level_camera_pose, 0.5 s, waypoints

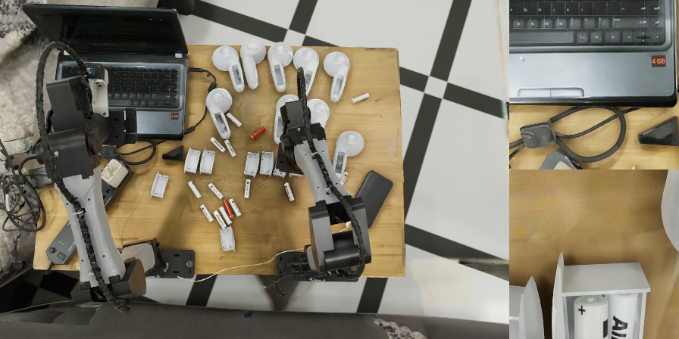R 99 1228 259, 0 100 -2, 99 0 -15, 11. L -292 957 300, -1 88 48, 100 2 -3, 93. Camera 1263, 0 98 20, 100 0 0
R525807315500600498599500485011 L427739325499588548600502497093

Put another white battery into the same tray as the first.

R524807315499600499599501485005
